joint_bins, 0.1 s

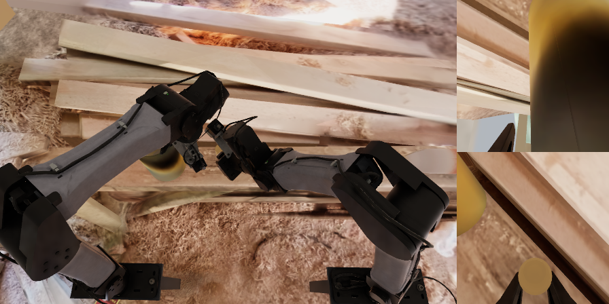R joints 47 112 58 9 0 -1, 323 55 21, 47 51 -72, 73 -68 0, 27. L joints -38 98 81 -62 -37 109, 338 175 157, 48 40 -78, -61 79 3, 39. Camera -8 -5 763, 41 6 -91, 2 -100 -5

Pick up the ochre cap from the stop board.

128 128 128 128 128 128 0 128 128 128 128 128 128 111
